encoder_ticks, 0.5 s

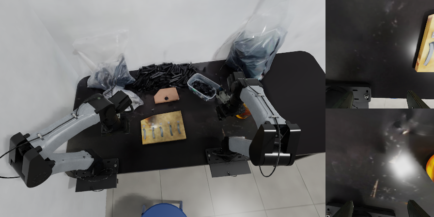R joints -6 67 47 -70 0 -21, 165 -327 92, 0 0 -100, 26 -97 0, 70. L joints -44 70 53 -74 0 -47, 125 185 113, -1 0 -100, 4 -100 0, 70. Camera -173 3 854, 47 -3 -88, -10 -100 -2
1984,2807,2580,1249,2049,1813,70,1543,2841,2653,1202,2053,1517,70

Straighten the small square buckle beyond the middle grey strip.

1984,2807,2580,1249,2049,1813,70,1549,2827,2650,1199,2050,1531,70
